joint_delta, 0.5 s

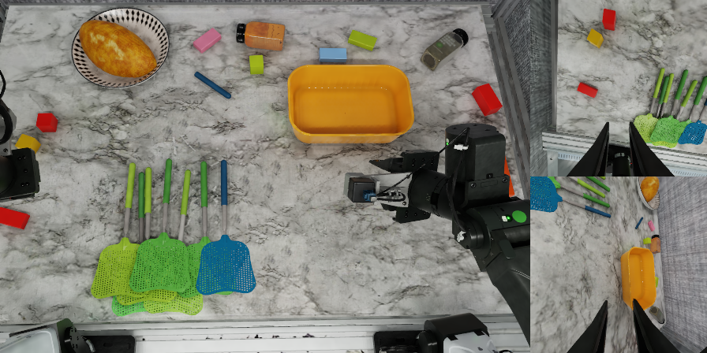R joints 8 57 46 -38 -23 -78, 266 -196 183, 53 47 -71, 82 -6 57, 31. L joints 13 77 68 -69 0 2, 258 361 172, 22 5 -97, 18 -98 0, 25. Camera 6 -4 850, 36 -2 -93, -2 -100 2

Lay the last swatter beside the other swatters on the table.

R500500500500500500501 L500505518498502510501
